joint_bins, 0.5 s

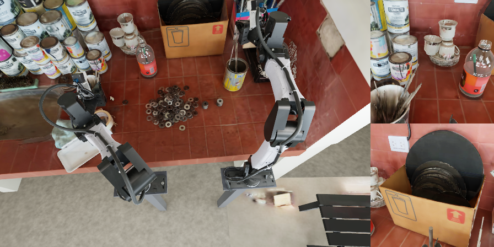R joints -6 95 87 -3 -30 -3, 515 -195 373, 90 42 -14, 42 -91 -3, 3. L joints 41 66 40 14 41 7, 342 383 259, 99 0 -16, 0 -100 3, 33. Camera -198 44 902, 47 -1 -88, -5 -100 -2

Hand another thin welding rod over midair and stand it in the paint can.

122 132 132 128 132 127 0 133 133 127 131 125 131 93
